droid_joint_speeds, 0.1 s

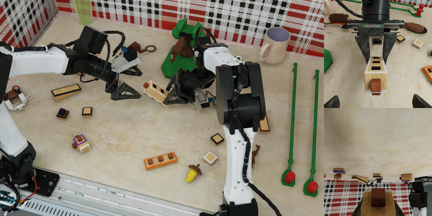R joints 23 119 91 -54 -44 102, 338 -30 90, -18 68 -71, -97 -26 0, 31. L joints -22 88 54 -10 44 33, 314 56 151, 22 -83 -51, -96 -26 1, 91. Camera -397 -216 952, 62 17 -77, 27 -96 0

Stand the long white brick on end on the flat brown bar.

[0.03, -0.05, -0.06, 0.06, 0.00, 0.07, 1.00, -0.16, 0.22, -0.02, 0.39, -0.07, -0.14, 0.03]
